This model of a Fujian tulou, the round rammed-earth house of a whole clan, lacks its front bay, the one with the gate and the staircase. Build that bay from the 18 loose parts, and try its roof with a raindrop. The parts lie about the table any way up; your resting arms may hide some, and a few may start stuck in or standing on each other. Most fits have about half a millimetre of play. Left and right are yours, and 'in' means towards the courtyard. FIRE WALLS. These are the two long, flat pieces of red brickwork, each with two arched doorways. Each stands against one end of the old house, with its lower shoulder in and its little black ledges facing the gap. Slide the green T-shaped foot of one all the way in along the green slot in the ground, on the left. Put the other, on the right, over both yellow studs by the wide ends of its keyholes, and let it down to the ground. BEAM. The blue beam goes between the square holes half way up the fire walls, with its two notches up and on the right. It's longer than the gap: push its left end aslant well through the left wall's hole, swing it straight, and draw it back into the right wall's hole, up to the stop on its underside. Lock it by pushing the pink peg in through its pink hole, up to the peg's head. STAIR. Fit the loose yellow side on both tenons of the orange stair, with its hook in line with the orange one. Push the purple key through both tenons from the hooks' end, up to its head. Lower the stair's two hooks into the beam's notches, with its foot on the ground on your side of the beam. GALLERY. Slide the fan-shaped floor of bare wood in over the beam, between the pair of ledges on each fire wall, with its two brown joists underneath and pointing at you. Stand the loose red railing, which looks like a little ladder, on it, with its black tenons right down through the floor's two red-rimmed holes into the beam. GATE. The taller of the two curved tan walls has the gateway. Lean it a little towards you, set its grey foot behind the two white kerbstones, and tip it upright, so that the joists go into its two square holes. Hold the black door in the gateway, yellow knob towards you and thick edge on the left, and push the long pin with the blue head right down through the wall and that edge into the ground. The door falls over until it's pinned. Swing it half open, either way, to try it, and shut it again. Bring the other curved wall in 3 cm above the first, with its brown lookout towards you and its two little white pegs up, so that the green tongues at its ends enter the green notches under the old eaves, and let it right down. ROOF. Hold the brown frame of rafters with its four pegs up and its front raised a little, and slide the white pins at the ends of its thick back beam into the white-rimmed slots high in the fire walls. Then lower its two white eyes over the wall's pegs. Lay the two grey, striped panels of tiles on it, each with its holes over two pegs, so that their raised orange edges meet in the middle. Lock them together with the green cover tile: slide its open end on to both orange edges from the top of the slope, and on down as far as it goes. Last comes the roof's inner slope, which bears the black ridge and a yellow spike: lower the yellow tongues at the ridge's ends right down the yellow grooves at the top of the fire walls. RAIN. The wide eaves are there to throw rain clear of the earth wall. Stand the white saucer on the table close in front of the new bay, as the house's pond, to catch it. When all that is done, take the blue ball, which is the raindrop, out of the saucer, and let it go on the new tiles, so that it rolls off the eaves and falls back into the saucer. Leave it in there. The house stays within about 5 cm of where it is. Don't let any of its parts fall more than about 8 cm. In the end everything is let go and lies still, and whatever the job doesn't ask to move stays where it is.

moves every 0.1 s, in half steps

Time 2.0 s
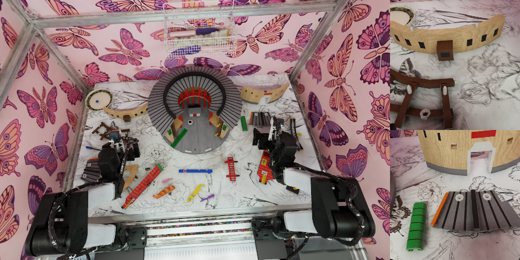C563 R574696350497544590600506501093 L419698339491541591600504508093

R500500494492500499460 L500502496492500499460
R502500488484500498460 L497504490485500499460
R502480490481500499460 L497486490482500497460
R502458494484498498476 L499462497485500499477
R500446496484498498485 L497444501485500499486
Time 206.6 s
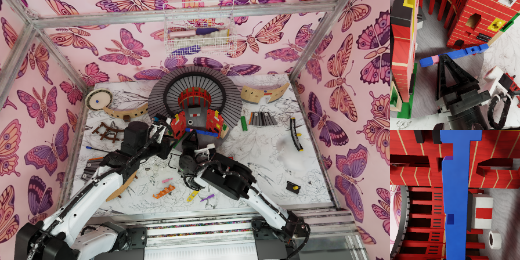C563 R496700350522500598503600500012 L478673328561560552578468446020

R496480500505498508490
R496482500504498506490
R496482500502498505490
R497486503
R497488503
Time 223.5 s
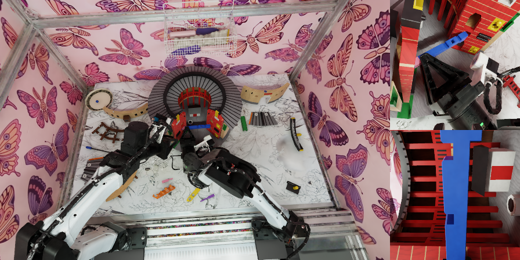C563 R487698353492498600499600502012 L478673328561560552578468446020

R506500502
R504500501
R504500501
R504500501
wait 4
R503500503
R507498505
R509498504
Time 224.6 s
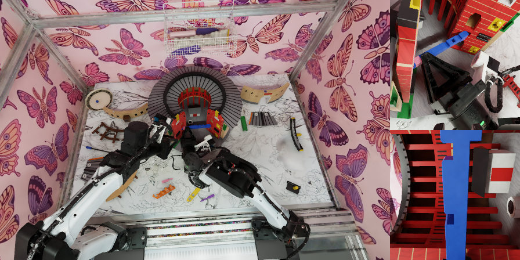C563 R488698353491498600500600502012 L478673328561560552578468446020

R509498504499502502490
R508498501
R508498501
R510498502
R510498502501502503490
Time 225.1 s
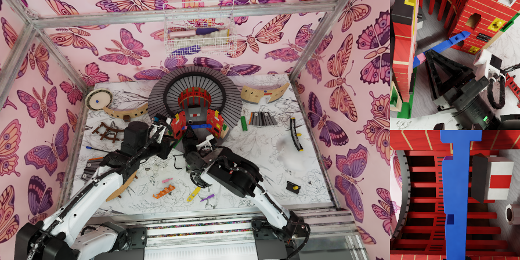C563 R490697354492498600500600502012 L478673328561560552578468446020

R510498502
R512498502
R516500504501506503490
R521500506501510503490
R525502507499512502490
R527502508499512502490
R527502508499512502490
R527502508499512502490
R527502508499512502490
R527502508499512502490
R521500506501510503490
R514500503501508503490
R508498501501506503490
R508498501501506503490
R506498500
R504498500501504503490
R504498500
R504498500
R504498500
R504498500
R504498500
R504498500
R504498501
R504498500
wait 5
R502498501501502503514
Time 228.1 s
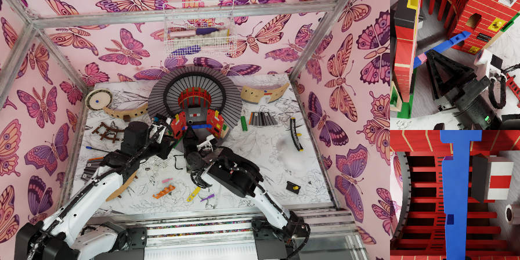C563 R490697353492498600499600502012 L478673328561560552578468446020

R502498501501502503509
R502498501501502503507
R478502496501488498500
R464506493500482496500
R466506494500482496500
R470506495499484497500
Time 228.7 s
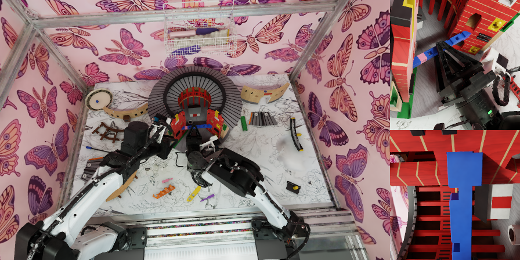C563 R495696355501497600497600503021 L478673328561560552578468446020

R472506496499484497500
R475506486499486497500
R484508475499488497500
R493508467499492497500
R503508463
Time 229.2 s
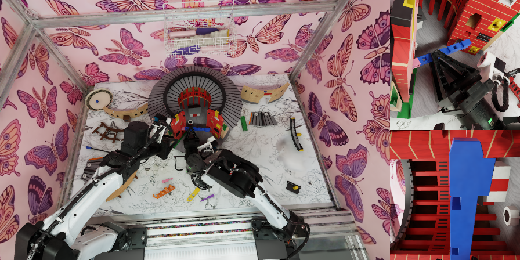C563 R492698351493498600499600502021 L478673328561560552578468446020

R506500472
R508496478
R511492481
R514494480
R515494478
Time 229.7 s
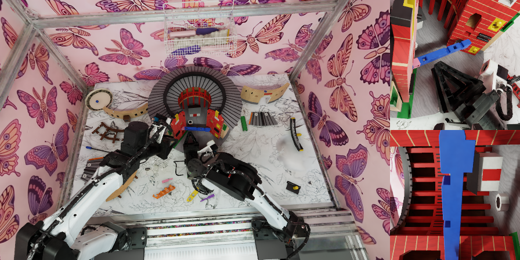C563 R491699347490498600499600502021 L478673328561560552578468446020

R514492480500504500500
R516490480
R516488485
R514484490502506501500
R514480497501506503500
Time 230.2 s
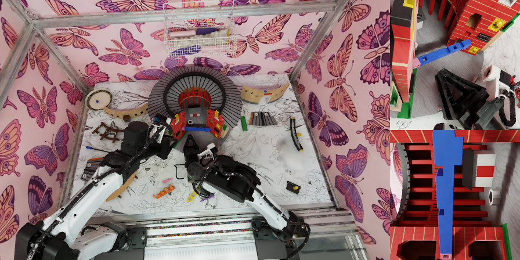C563 R491700344489499599500600501021 L478673328561560552578468446020

R513480499501506503500
R513482499502506501500
R513480499502506501500
R511482498
R506482500
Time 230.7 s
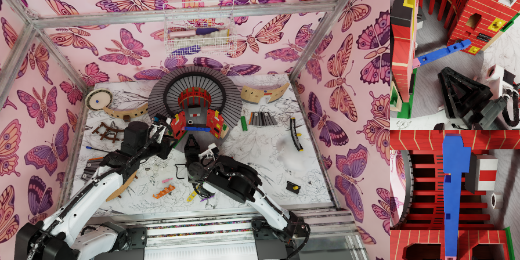C563 R492699344492499600500600501021 L478673328561560552578468446020

R504490500
hold
hold
hold
hold
hold
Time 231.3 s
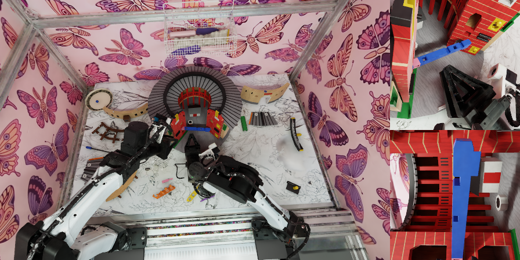C563 R493698344492498600499600502021 L478673328561560552578468446020

R499504504500504500517
R499508508498510499517
R495506513499514502510
R488510515497514501500
R486520514497514497500
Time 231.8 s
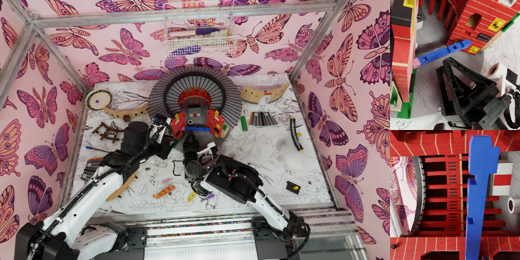C563 R492694346499496600495600504037 L478673328561560552578468446020

R487530512494512493500
R491538514494512493500
R493538514493510491500
R496536522495508492500
R499536525495504492500
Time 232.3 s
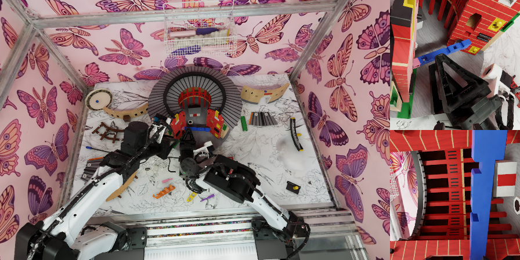C563 R489693348504496600493600505037 L478673328561560552578468446020

R500536522495502492500
R503536520493502491500
R502534522495502492500
R502534524495500492500
R500532523496500494500
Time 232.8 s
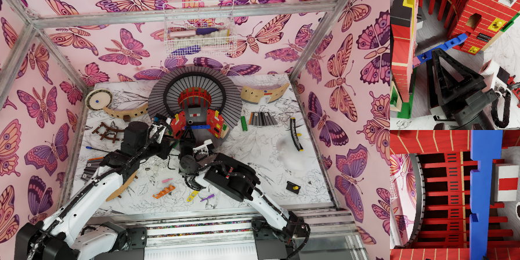C563 R490694351506496600494600504037 L478673328561560552578468446020

R498534523495498492500
R498534523495498492500
R499534525494498493500
R499534525494498493500
R499534525494498493500
R499534525494498493500
R500534523494498493500
R499534525494498493500
R499534525494498493500
R500534523494498493463
R499534525494498493463
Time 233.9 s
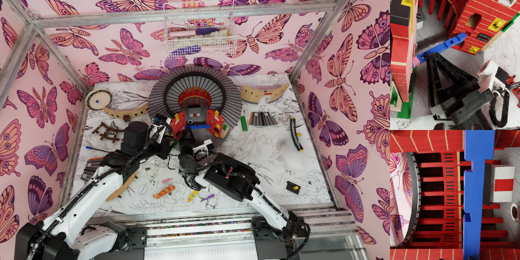C563 R490695351506497600496600503009 L478673328561560552578468446020

R500524523497498497483
R500518522
R500518522
R500518522
R500518522
R500518522
R500518522
R500518522
R500518522
R500518522
R500518522
R500518522
R500518522
R500518522
R500518522
R500518522
R500518522
R499510504500498500500
R497502490
R497502486
R499502487500498500538
R500502489500500500538
R501500492500500500525
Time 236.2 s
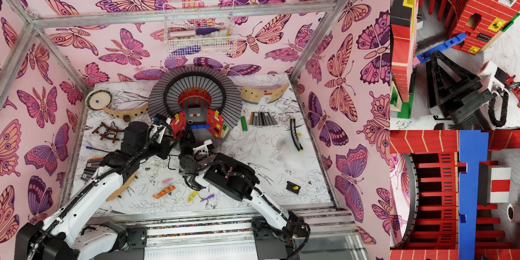C563 R490696351506498600496600503036 L478673328561560552578468446020

R500500494
R500500494
R500500494
R500500494
R500500494
R498500495
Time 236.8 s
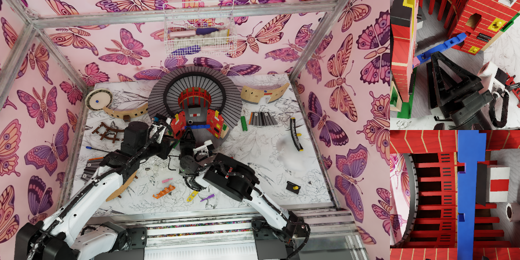C563 R490696350506498600496600503037 L478673328561560552578468446020

R500498500500498500500
R500500504500494500500
R502500505500494500500
R502498507499492502500
R497494507500492504500
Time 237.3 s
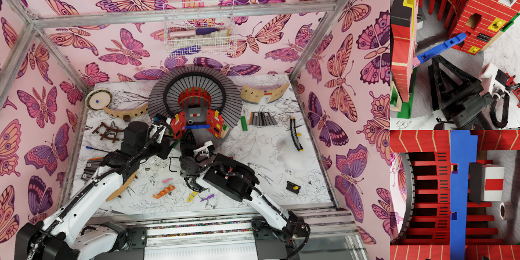C563 R490698349504499600498600501037 L478673328561560552578468446020

R495492507500490504500
R496488509500490504500
R498490510500490504500
R498490510500490504500
R496492509500490504500
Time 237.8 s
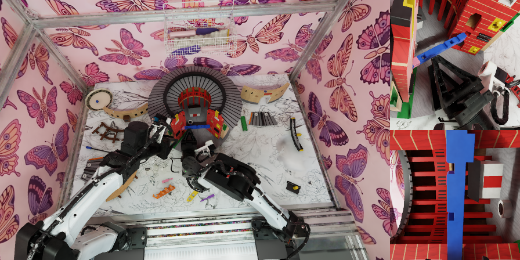C563 R490698349499499600499600501037 L478673328561560552578468446020

R496492509500490504500
R496490509500490504500
R498488510500490504500
R499488508500492504500
R497490507500492504500
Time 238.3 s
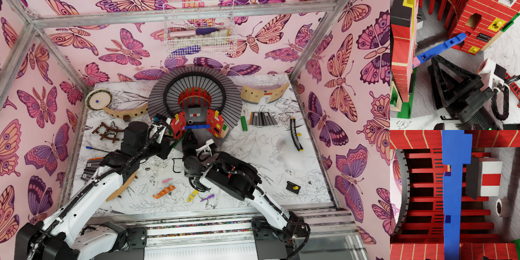C563 R490699350495500600499600500037 L478673328561560552578468446020

R497490507499492504500
R497492514499492504500
R499490521500494504500
R496492526
R494492528
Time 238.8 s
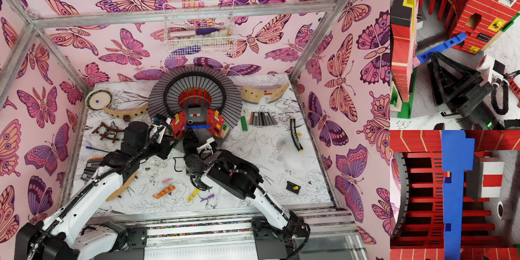C563 R491698351493500600499600500037 L478673328561560552578468446020

R490492526
R491496524
R492500521
R495502519
R494504515
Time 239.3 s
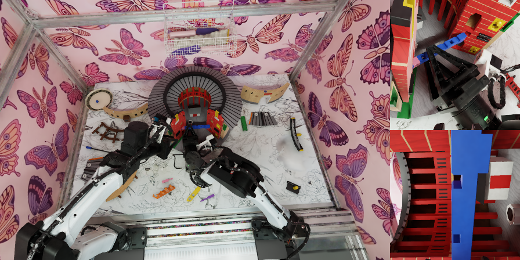C563 R490697354493499600498600501037 L478673328561560552578468446020

R495504513
R494504511
R496504511
R496504511
R496504509
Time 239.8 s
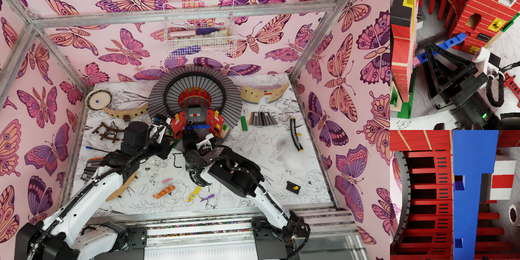C563 R490697355492499600497600501037 L478673328561560552578468446020

R498506506
R497508501
R498508499
R501508498
R501508498
R501506498
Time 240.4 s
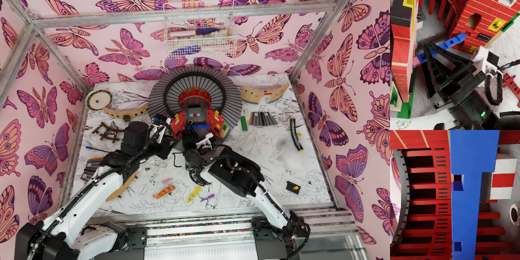C563 R489697356492500600497600500037 L478673328561560552578468446020

R501506498
hold
hold
hold
hold
hold
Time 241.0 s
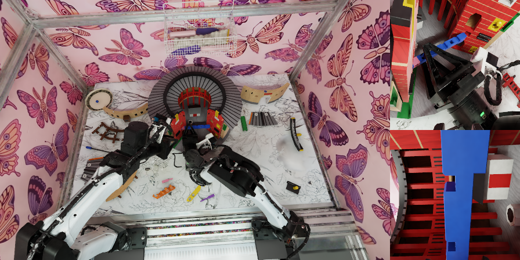C563 R489698356492500600497600500037 L478673328561560552578468446020

R502498501500502500463
R502498501500502500463
R502498501500502500483
R502498501500500500489
R502498501500500500489
R502498501500500500489
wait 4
R500500500
R501502498
R503502499503498499490
hold
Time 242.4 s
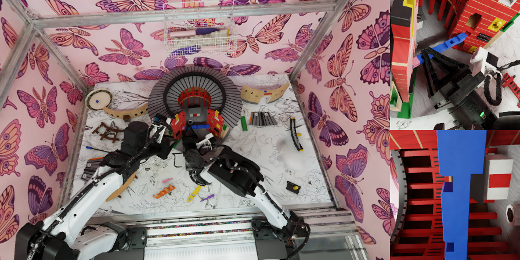C563 R489698355492500600497600500011 L478673328561560552578468446020

hold
R502500501
R502500501503498497490
hold
R502500501
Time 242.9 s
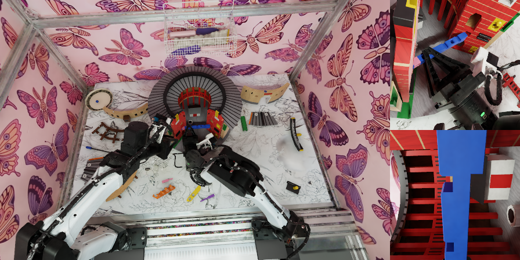C563 R490698355491499600498600501011 L478673328561560552578468446020

R504498501
R506498502
R506498502
R506498502
R506500502
R506500502
R506498502
R506498502
R506500502
R506500502
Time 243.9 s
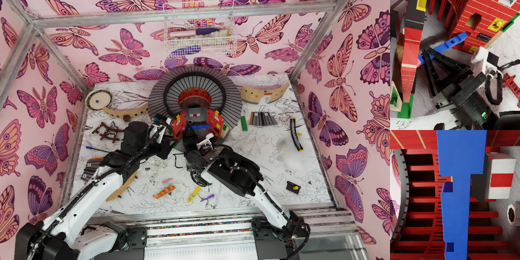C563 R490698355490498599498600502011 L478673328561560552578468446020

R506500502
R506500502
R506500502
R503500503
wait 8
R502500501
R500500500500500500490
hold
hold
R501500503
hold
hold
R501500503501502498490
hold
R503498503
R503500503
R503498503
R502498505
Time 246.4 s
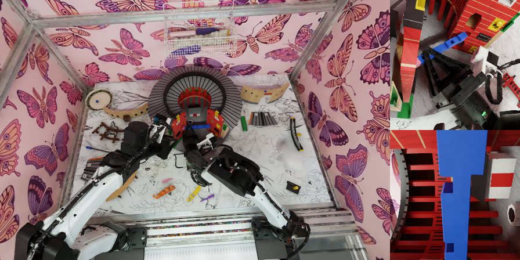C563 R490698355489498599498600502012 L478673328561560552578468446020

R502498505
R502498505
R501498503500502500490
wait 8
R504500501
R506502500
R508502501
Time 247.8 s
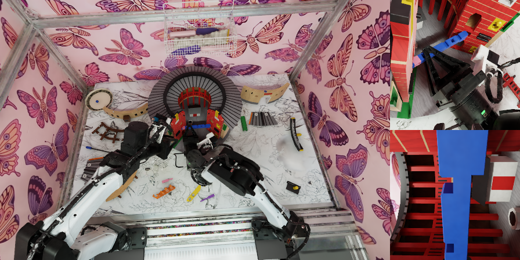C563 R490697356490498599500600502012 L478673328561560552578468446020

R512502502
R514502503
R518502503
R520502503
R522502504
R524502505
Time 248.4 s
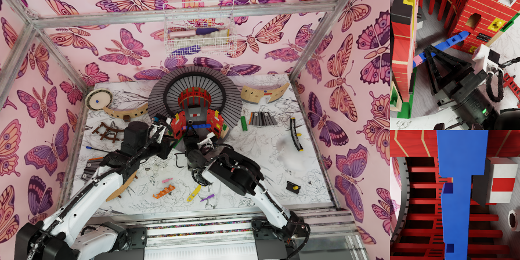C563 R491697356489498599500600502012 L478673328561560552578468446020

R522502504
R520502503
R516502504
R516502504
R514502503
R514502503
R516502504
R514502503
R514502503
R514502503
R514502503
R514502503
R514502503
R514502503
R514502503
R514502503
R514502503
R514502503
R514502503
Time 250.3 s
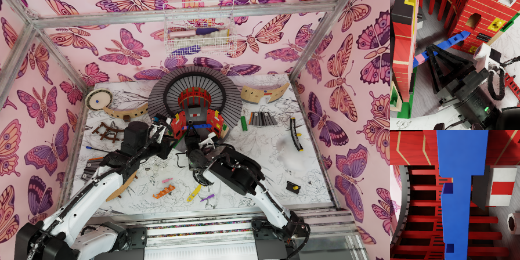C563 R492697356489498599500600502012 L478673328561560552578468446020

R512502502499502504490
R512502502
R512502502500500504490
R510502502
R510502502
R508502501
R506502500
R506502500
R506502500
R506502500
R504502500
R503502499
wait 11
R503502499499500502508
hold
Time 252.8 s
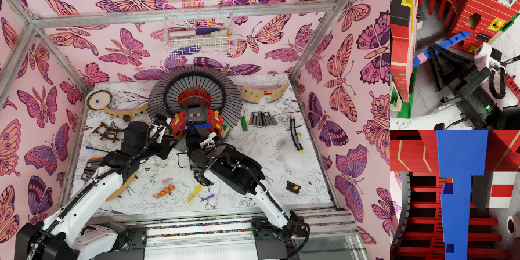C563 R493697356489498599500600502012 L478673328561560552578468446020

hold
hold
hold
R503502499499502502514
hold
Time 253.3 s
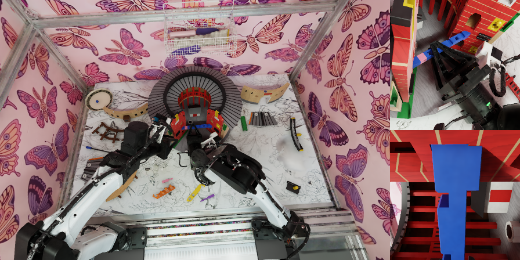C563 R495698357491498600500600502020 L478673328561560552578468446020

R493500495500498500496
R475494486501492503489
R475494486501492503494
R474500488501492498500
R480500490501494498500
R481500493501494498500
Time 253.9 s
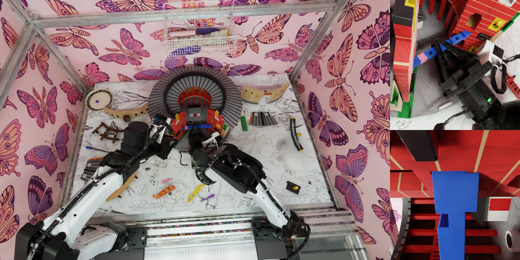C563 R496698358493498600499600502014 L478673328561560552578468446020

R481500493501494498519
R485500494501494498519
R488498498502496501511
R495496502
R499496504
